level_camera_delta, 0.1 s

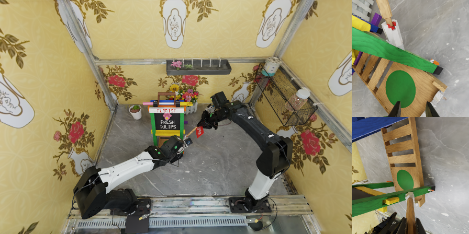R 123 657 498, -61 78 16, 75 63 -19, 10. L -11 732 396, 24 75 62, 48 46 -74, 29. Camera 889, -1 76 65, 100 1 0

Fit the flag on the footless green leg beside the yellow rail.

R497503501508490502490 L500500500500500500501
